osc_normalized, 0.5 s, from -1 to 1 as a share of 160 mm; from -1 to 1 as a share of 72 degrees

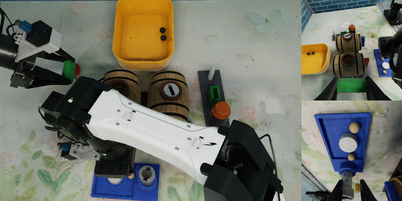R 196 55 80, -9 -22 -97, 99 -10 -7, 28. L 343 170 221, -1 -85 -53, -99 7 -8, 44. Camera 11 4 730, 46 0 -89, 0 -100 0

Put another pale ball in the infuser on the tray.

[0.014, 0.036, -0.131, -0.007, 0.012, 0.011, 0.39, 0.000, 0.000, 0.000, 0.000, 0.000, 0.000, 1.00]
